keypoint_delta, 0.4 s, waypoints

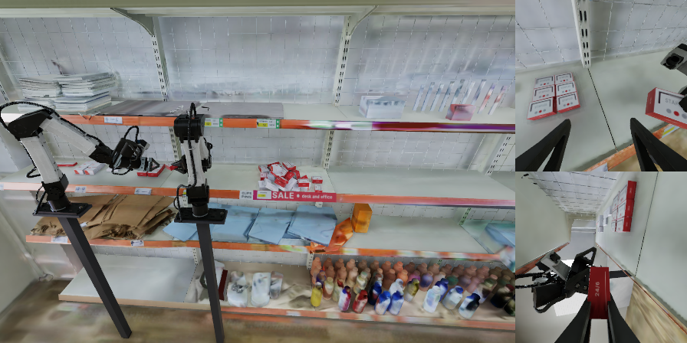R -418 548 1035, -96 19 19, 20 98 0, 18. L -540 551 1054, 38 51 77, 92 -10 -38, 78. Camera 666, 0 49 87, 100 0 0

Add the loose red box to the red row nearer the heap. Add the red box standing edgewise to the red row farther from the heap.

R500500500503518500497483500 L504479474539493442561495495
